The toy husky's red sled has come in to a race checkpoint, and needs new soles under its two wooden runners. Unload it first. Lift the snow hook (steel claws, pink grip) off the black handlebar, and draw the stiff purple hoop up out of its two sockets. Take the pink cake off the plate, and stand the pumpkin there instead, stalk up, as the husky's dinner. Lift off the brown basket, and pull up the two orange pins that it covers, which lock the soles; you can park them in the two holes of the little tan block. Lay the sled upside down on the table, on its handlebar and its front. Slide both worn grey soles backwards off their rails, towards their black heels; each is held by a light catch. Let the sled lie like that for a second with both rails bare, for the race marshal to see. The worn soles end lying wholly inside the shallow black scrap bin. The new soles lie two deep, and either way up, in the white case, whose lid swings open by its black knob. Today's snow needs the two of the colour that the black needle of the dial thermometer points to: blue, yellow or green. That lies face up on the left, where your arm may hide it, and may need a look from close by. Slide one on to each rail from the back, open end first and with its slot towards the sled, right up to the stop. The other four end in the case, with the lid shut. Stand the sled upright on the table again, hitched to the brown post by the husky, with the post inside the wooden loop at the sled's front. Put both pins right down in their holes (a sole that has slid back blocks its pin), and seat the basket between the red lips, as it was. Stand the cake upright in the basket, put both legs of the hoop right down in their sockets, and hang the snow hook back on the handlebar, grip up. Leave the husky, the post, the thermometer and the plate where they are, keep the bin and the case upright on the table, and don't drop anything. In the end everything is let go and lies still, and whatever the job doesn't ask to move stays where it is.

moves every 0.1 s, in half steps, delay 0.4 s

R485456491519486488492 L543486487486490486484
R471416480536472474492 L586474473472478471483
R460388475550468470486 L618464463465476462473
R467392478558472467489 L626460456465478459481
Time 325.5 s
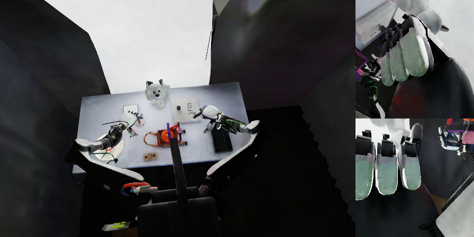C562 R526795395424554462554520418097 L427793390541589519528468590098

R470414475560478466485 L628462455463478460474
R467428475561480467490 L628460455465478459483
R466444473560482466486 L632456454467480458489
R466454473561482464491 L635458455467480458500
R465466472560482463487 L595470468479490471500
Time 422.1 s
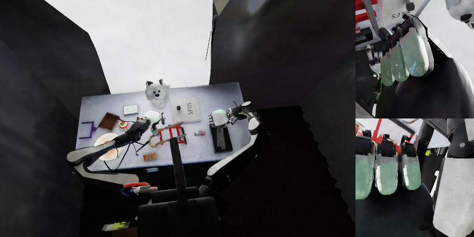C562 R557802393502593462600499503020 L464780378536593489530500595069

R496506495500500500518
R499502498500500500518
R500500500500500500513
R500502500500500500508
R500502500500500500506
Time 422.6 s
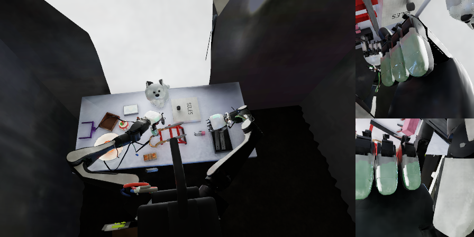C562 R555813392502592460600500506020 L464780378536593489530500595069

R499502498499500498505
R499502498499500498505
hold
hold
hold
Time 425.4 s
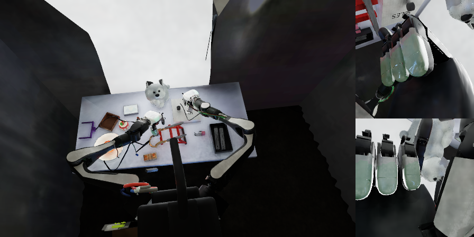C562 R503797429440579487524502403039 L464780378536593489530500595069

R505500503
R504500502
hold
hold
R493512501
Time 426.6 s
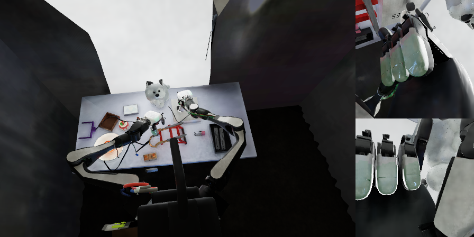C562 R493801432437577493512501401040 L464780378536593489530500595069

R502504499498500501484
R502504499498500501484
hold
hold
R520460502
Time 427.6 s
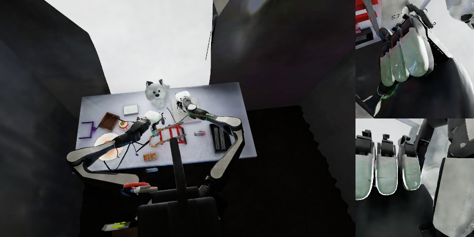C562 R491801430439579490515499401021 L464780378536593489530500595069

R605452517497506541490
R595470514497504541490
R592482514499502534490
R591486515500504528490
R595490514499504521490
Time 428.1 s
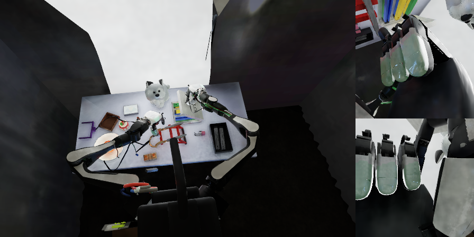C562 R508782432420559488514499401021 L464780378536593489530500595069

R569498509502502506490
R566508509
R571516510
R583524511
R563522509501500494490
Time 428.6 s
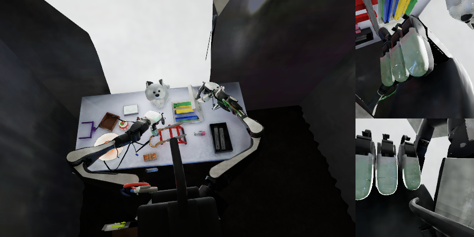C562 R526777435407534487514500401021 L464780378536593489530500595069

R556530507499500493490
R555538508
R566548509
R545538505
R535542503501502494490
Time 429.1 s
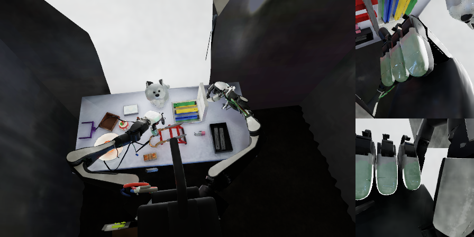C562 R540779437407535488513501401021 L464780378536593489530500595069

R535544503499504496490
R535550503498504494490
R527544502
R518538501499504498490
R513536500
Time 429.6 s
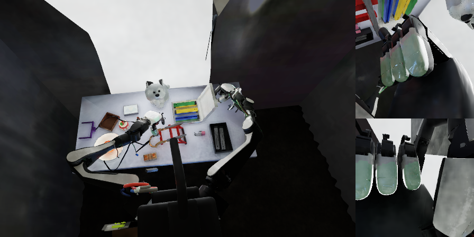C562 R552786438408537489513502401021 L464780378536593489530500595069

R507532499497506500490
R504528499497506500490
R506528501497506500490
R510530503496506498490
R507536499496506498490
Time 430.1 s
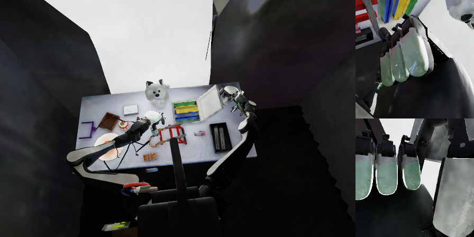C562 R559793439409539491510502401021 L464780378536593489530500595069

R507536499496506495490
R507534499495504494490
R507530499497504492490
R506530498497504492530
R506530498497504492530
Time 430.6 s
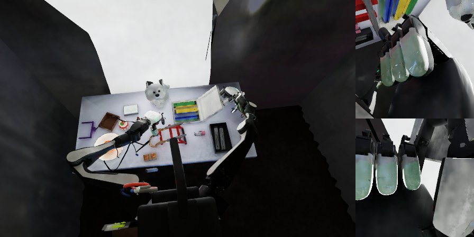C562 R559794439407536493508503400021 L464780378536593489530500595069

R507528499497504492524
R496514495497500500514
R498506497497498500509
R500502497499498498506
R498504497500498500505
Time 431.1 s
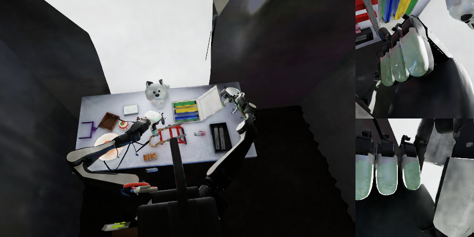C562 R561797440408540496505502400030 L464780378536593489530500595069

hold
hold
hold
hold
hold
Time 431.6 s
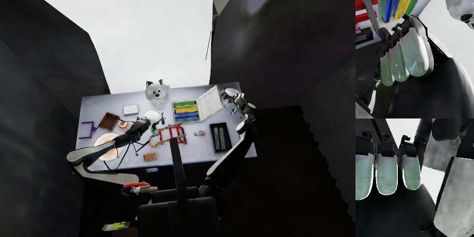C562 R561799439408540495506500400039 L464780378536593489530500595069

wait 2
R530486502 L531472506520502502495
R559474504 L561444516538504503495
R567464488494502492500 L582426514547508504489
R559460471486504486500 L595426507545512502491
R536448446478506485500 L593428508546512500486
R530438435477510480500 L591428509546510500490
R521428430481510479500 L591430509545510502487
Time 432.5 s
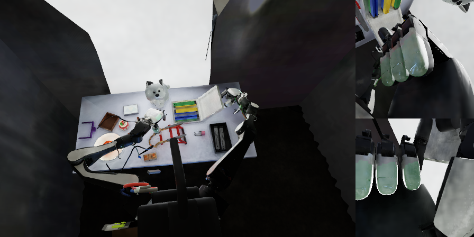C562 R566796439408538494506498400040 L468773382533594505530485594068

R515422429488510479500 L594428510547512501491
R505430432495510478500 L596430508546512500495
R497440431498508478500 L593430511545510502500
R484450438505504481500 L561460506526506500500
R477460442511502481500 L533486497509504498500
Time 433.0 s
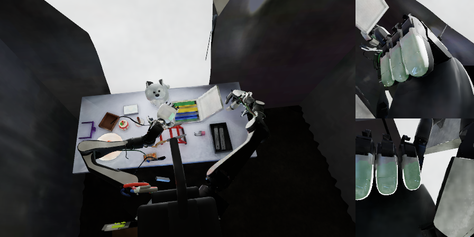C562 R572790427413548490500481402040 L485757386531588536536454581050

R465472446512500483500 L510502497
R456480448512500483500
R446488454514496482500
R435494457515492480500
R423506464515488480500
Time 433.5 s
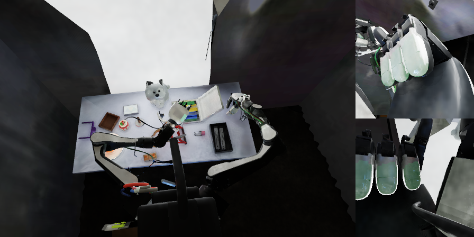C562 R569779411423564494493482402040 L502745387534574558542433561046

R412514470515484478500
R413530490515480473500
R410540505509480475500
R404558530503486475496
R396570549500490477500
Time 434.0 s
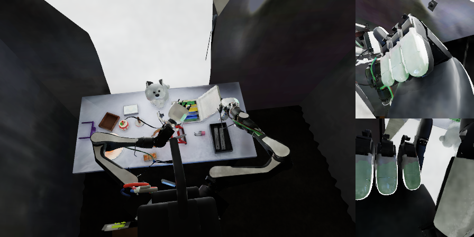C562 R555778401436577498496494400040 L501745387534574558542433562046

R387578556497488477500
R386580559497488474500
R386580559497488474500
R382582557497488474500
R414554533496492485500
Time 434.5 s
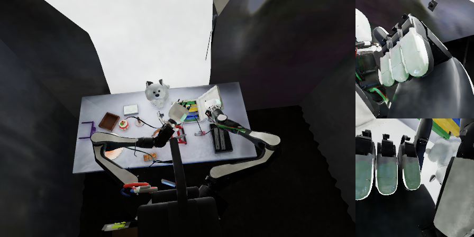C562 R538790407457590497506500400040 L501745387533574558542433562045

R445526508498494497500
R480504501
hold
R505496503
R502496503
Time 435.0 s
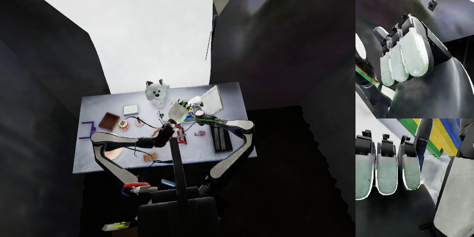C562 R521805420475597494512497401040 L501745387533574558542433562045

R501498502
R501498502
R501498502
R501496502
R501496502
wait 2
R497516500
R492536499
R489550496
R485556491
R488536494499498498462
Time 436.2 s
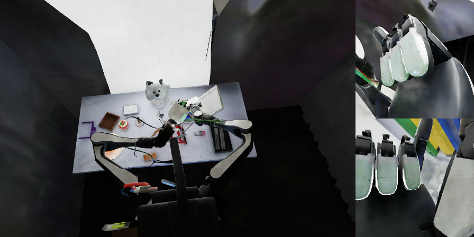C562 R518805419475596493514497401040 L501745387533574558542433562045

R493516495499498498462
R496504498500500500476
R500502500500500500485
R500500500500500500485
R500500500500500500485
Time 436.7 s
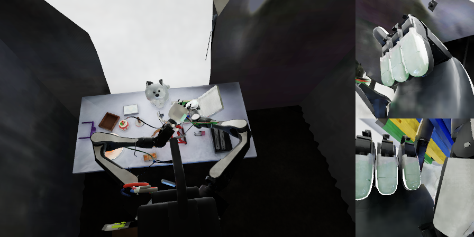C562 R516814419475596493513497401023 L501745387533574558542433562045

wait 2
R502464496497500500490
R504426492496502501490
R506410475484510512490
R513416459471516518490
R523420441462520523490
R524416437459522525490
